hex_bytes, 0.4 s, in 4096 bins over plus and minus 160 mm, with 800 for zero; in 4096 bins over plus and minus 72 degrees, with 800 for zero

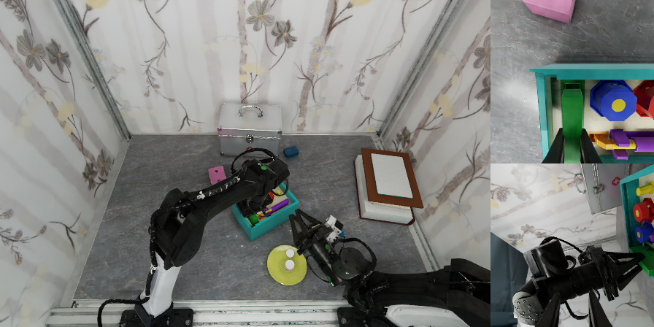R 143 673 356, -49 -9 87, -33 94 -8, 29. L 16 778 435, -12 97 19, 86 1 51, 16. Camera 881, 0 78 63, 100 0 0

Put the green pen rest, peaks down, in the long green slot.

800800800800800800AFF7E6801884800800800FFF
